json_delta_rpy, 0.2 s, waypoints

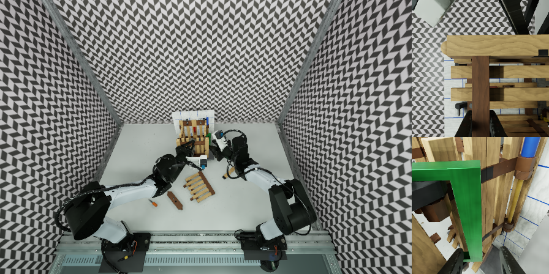R 399 -81 203, 66 70 -27, 73 -69 0, 35. L 364 10 258, 90 -45 0, 0 1 -100, 14. Camera -113 -59 887, 63 1 -77, 0 -100 -1

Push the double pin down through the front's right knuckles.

{"right": {"position": {"x": -5.5, "y": -2.9, "z": 3.8}, "rotation": {"roll": 0.6, "pitch": 0.3, "yaw": 1.1}, "grip": 0.39}, "left": {"rotation": {"roll": -0.1, "pitch": 0.0, "yaw": -0.1}, "grip": 0.00}}
